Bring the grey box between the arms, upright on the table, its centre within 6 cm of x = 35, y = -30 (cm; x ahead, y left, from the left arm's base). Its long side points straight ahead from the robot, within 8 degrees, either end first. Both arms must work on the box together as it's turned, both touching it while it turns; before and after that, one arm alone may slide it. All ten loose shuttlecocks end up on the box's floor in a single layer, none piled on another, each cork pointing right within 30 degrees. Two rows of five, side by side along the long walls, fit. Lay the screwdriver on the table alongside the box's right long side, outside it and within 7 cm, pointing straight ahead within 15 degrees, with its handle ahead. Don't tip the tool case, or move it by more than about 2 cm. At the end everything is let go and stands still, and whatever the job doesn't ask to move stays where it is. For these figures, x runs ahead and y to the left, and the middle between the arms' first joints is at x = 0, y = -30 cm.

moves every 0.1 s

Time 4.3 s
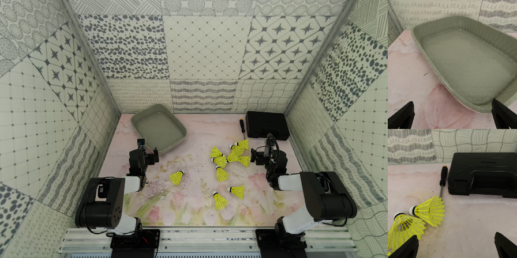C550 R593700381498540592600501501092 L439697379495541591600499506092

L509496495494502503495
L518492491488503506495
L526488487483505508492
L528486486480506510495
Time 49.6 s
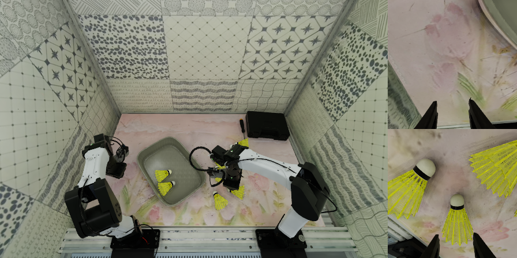C550 R548701330514599495535500594041 L412696340493600507596508475037

hold
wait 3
R499515503
R498527506500499502500
R497530507
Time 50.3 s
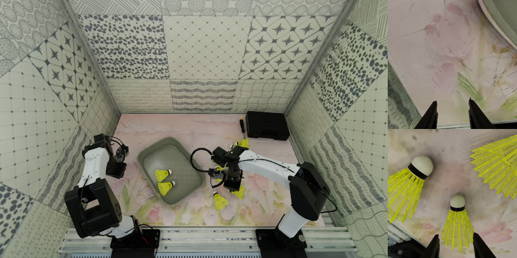C550 R549705329515599494536500593041 L412696340493600507596508475037

R494530508501498503500
R492528508502498503500
R493526507502498503500
R493523506501498502500
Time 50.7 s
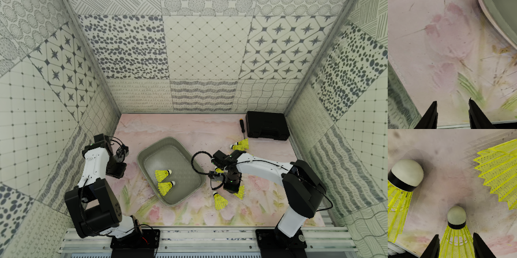C550 R549712330514599495536500593041 L412696340493600507596508475037

R493516506
R493514505
R495514504
R497516503
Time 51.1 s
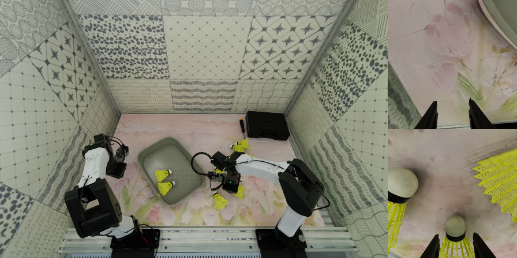C550 R549715331513599496536500593041 L412696340493600507596508475037

R497513502
R496513503
R496513503
R497514502
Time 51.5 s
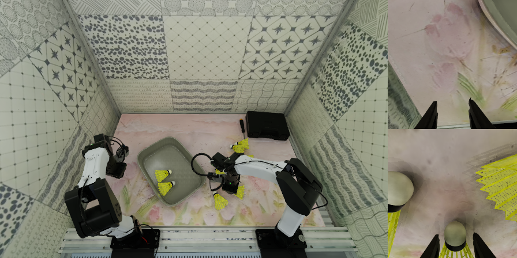C550 R549717331513599496536499593041 L412696340493600507596508475037

R497511501499498501495
R497508502500498501495
R496507503500498501493
R497506502
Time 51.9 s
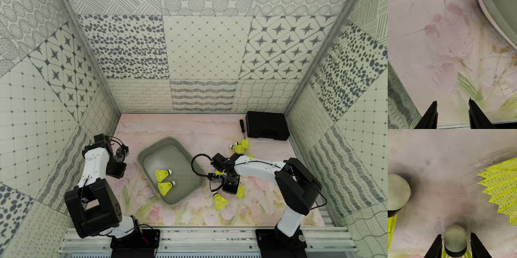C550 R549719331513599496536499593034 L412696340493600507596508475037

R497506502
R497505501
R498503501
hold
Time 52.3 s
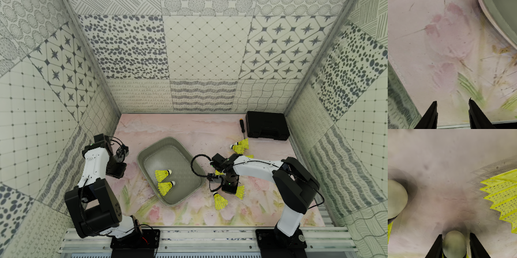C550 R548720331513599496534500594033 L412696340493600507596508475037

R499500500500500500495
R500500500500500500495
R500500500500500500492
R500500500500500500492
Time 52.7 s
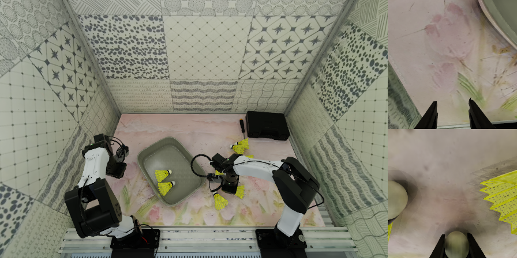C550 R548720332512599496534500594026 L412696340493600507596508475037

R500500500500500500492
R500500500500500500495
R500500500500500500495
R500500500500500500506
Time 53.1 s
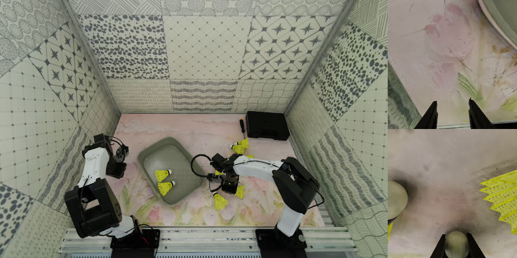C550 R548720332512599496534500594025 L412696340493600507596508475037

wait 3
R500485500
R500469499
R499446500500501500500
R498428500501502501500
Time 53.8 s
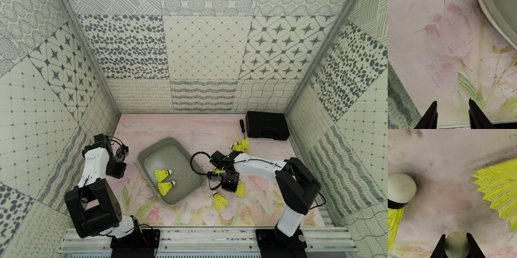C550 R547713333513599496534500594025 L412696340493600507596508475037

R493429498501510501500
R490441492500518500500
R488462487498525499500
R485476485497528499500
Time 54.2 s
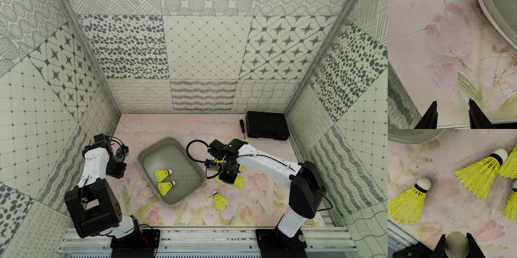C550 R542695334509600498547497588025 L412696340493600507596508475037

R482487487497530499500
R480493490497531500500
R477496492498532500500
R476496493499532501500
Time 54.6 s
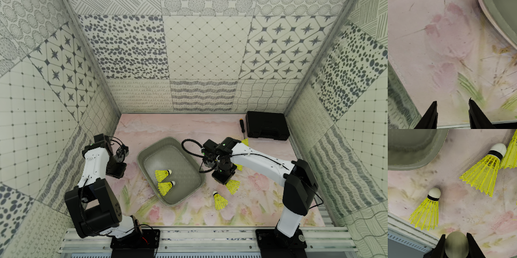C550 R536694332509599494569498572025 L412696340493600507596508475037

R475496495500532501500
R475496495500532501500
R474496495500532501500
R474496495499532501500
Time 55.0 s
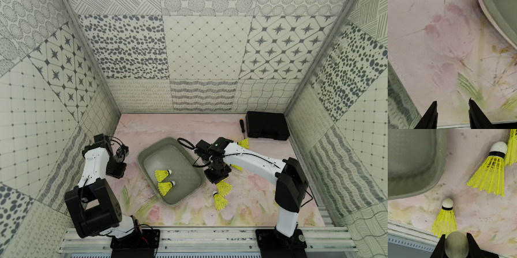C550 R528695332507600493587498550025 L412696340493600507596508475037

R474497495499532501500
R475497496499533501500
R475497496499532500500
R475496495499532500500
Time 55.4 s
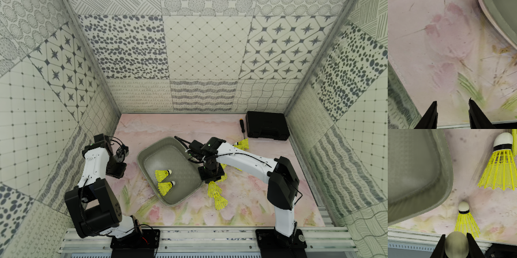C550 R520695332504600491597499523025 L412696340493600507596508475037

R474496495498532500500
R475496495498532500500
R476497496498532499500
R476497495498532499500
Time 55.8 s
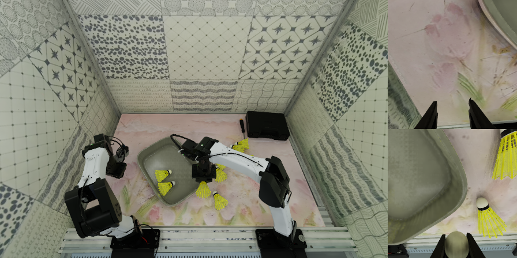C550 R512695332500599489600499494025 L412696340493600507596508475037

R476497495497532499500
R476497494497532499500
R476497495497531498500
R477498494497531498500
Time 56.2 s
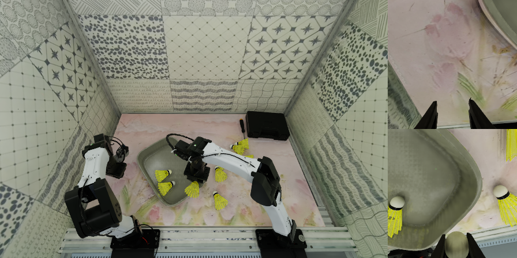C550 R504696331497599488594499467025 L412696340493600507596508475037

R477499494496531497500
R478501494496532497500
R478504494496532497500
R479507493495531496500
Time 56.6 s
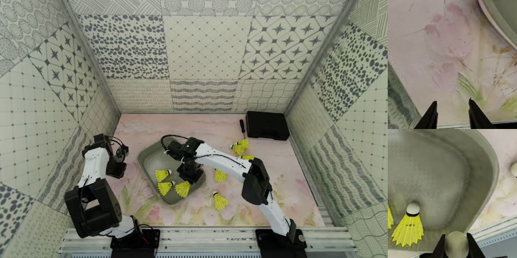C550 R496697331495599486581496441025 L412696340493600507596508475037

R479516493495530496500
R479525494495529495500
R486530495496522495500
R489529497498515497500
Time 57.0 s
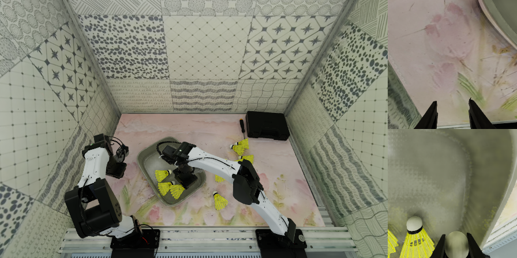C550 R491706330497598483565489425025 L412696340493600507596508475037

R492518498499509499500
R495516498499505500500
R496517497499503499500
R498520497
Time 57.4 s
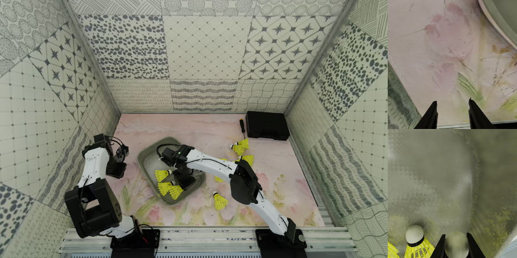C550 R490710330496598483561489422025 L412696340493600507596508475037

R499516497
R499514497
R499511497
R499512497
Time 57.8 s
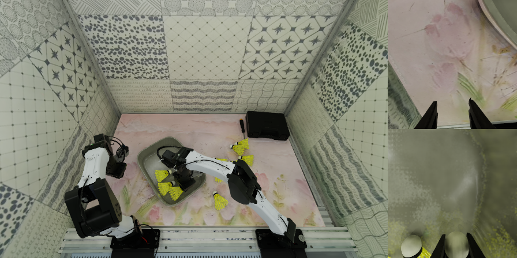C550 R490714330496598482561488422025 L412696340493600507596508475037

R500513497
R499513497499502498500
R499512497
R500508497
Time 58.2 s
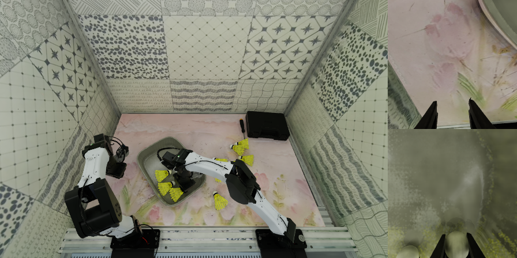C550 R490718330497598482561487422025 L412696340493600507596508475037

R499504497
R500501497
R500501497
R500501497
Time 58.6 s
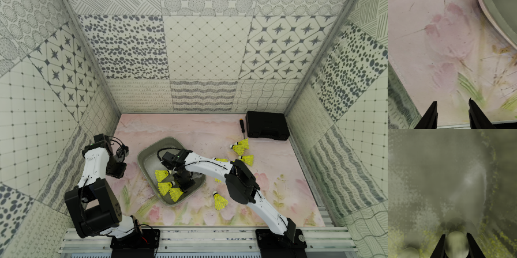C550 R490718330497598482561488421025 L412696340493600507596508475037

R500501497
R500501497
R500501497
R501501497
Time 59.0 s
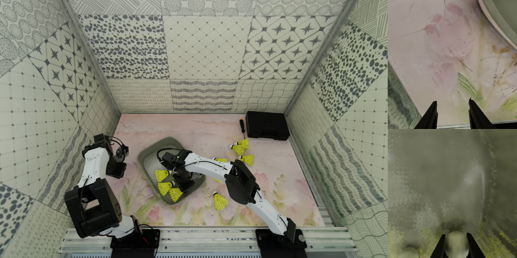C550 R490718330497598482560487421025 L412696340493600507596508475037

R501501498
hold
hold
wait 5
R501501500500500499514
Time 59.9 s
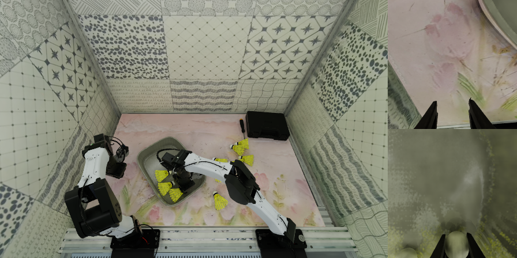C550 R490718330497598482559487421027 L412696340493600507596508475037

R501500500500500500512
R500500500500500500507
hold
R499498501
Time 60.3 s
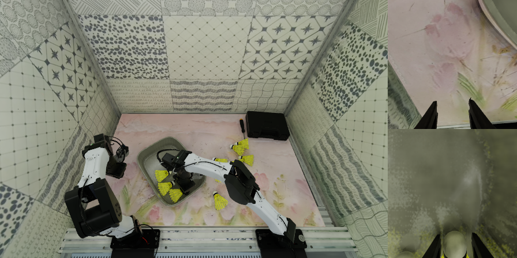C550 R490719329498598481559486421037 L412696340493600507596508475037

R499498501
R499487502501500502500 L515500504500495498500
R499476502502500503500 L530500508500490497500
R499468502502500504500 L538500510500487496500
R498454504503500506500 L543500511500485495500
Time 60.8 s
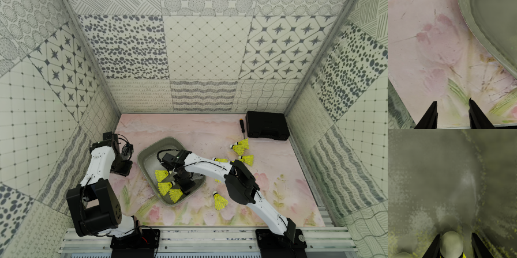C550 R491718329500598481559484421037 L420696343495600508598507480037

R497442505504500508500 L542500509499482494500
R498432506505500509500 L544500510499480494500
R499444505504500508500 L531500507499484495500
R511451502504496507500 L532498509500484495500
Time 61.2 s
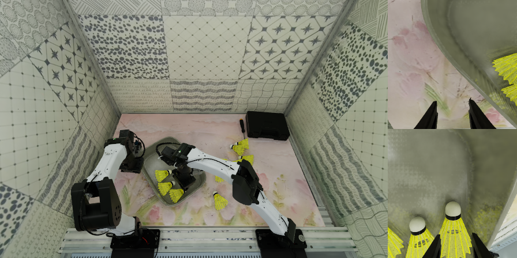C550 R490705330494598484560490421037 L432697346498600506600503493037

R522458498504493506500 L536497511500483495500
R530457497504490506500 L543497513499482495500
R519463501505492507500 L534497510499486495500
R522473502505490507500 L532497509499484495500
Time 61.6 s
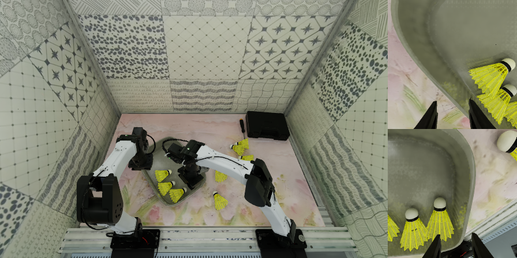C550 R498696327493599484565493425037 L443697349500600505600499505037

R530485498505487505500 L535497509499483495500
R539491495505484504500 L543497512499482495500
R523487502506488506500 L534498509499487496500
R521485505508487508500 L533498508498485496500
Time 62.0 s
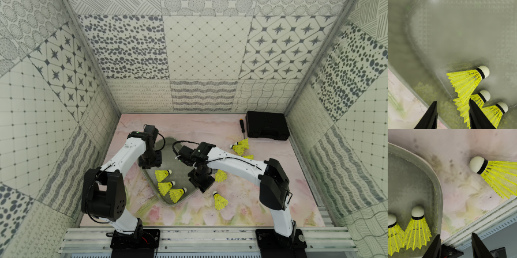C550 R509696323496598482573491433037 L454696352503600504598496517037

R524488505508485508500 L535498509498484496500
R536492500507483505500 L542497512498482495500
R524489505507487506500 L534498508498487496500
R522489505508486506500 L533498508498485496500
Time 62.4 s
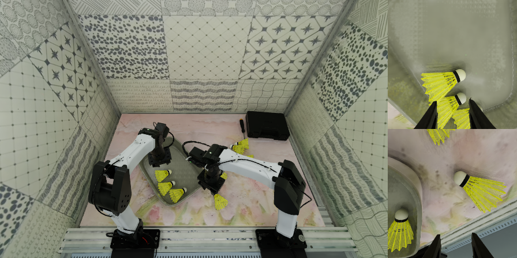C550 R520696321497598483581493442037 L465696355507600504595493529037

R526492504508485506500 L535498508497484496500
R536494500508483505500 L543498511497483496500
R526492504508487505500 L534499506497487497500
R524491504508486505500 L533499505497486497500
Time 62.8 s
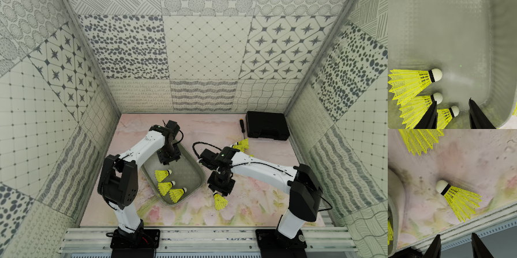C550 R530696319497599484588495453037 L476696359510599503591490541037

R527494503507485505500 L535499506496485497500
R537496500507483504500 L543499510496483496500
R527494503507487504500 L534500505497488497500
R525494503507485504500 L533500503496487497500
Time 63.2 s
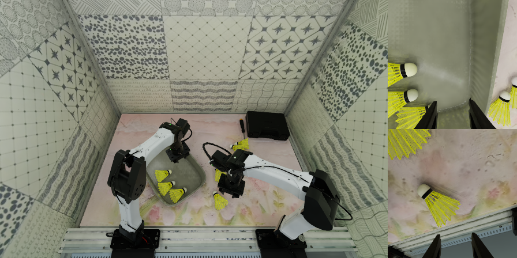C550 R541696317498599485593497464037 L487697362512599503585488552037

R529496502507484504500 L534499504495485497500
R538498498506482503500 L543499510495483497500
R528495502507486503500 L533501503496488498500
R525495502507486503504 L533501501495488498500
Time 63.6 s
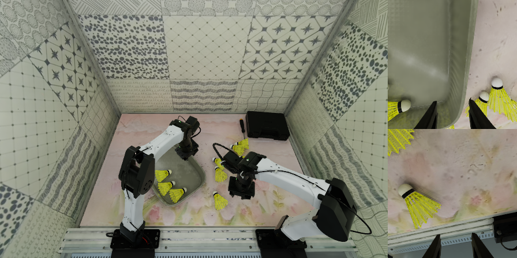C550 R550696315498599487597499475038 L498696365515599502577486562037

R527497501506485502500 L533501502494486498500
R535499498505484501500 L542500508494484497500
R525497501505487501500 L532502501495488498500
R513496502505490501500 L532504498493488499500
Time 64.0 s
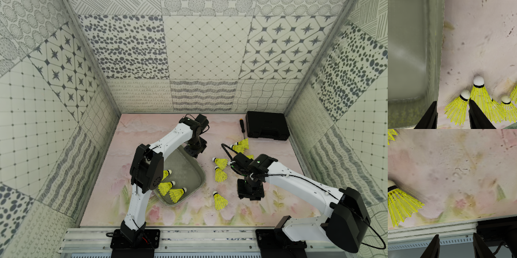C550 R559697314499599488599500486041 L508696369519598502569485571037

R504496504504493501500 L531505499493487499500
R502497504504496501500 L537505504494486498500
R502497504504497501500 L531507499493488499500
R502497504504498501500 L525508496493490500500
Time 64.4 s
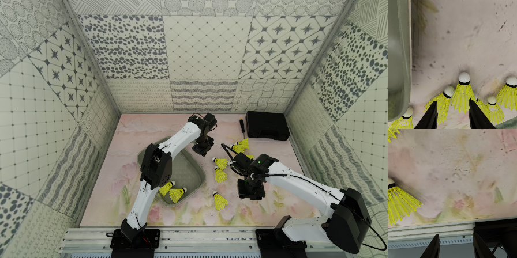C550 R559697314499599488599500489041 L519697372521598502560485579037

R502497503504499501500 L519508495494491500500
R501498503 L516509495494492500500
R500499502 L514510495494494501500
R499500502 L514509495495495501500
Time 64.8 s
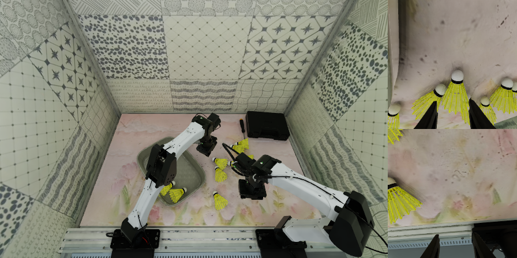C550 R560696314499600491600501491041 L523699374522597501554487583037

R498500501 L512508494496496501500
R499500501 L511508493496496501500
L511507494496497500500
L512508495496497500500
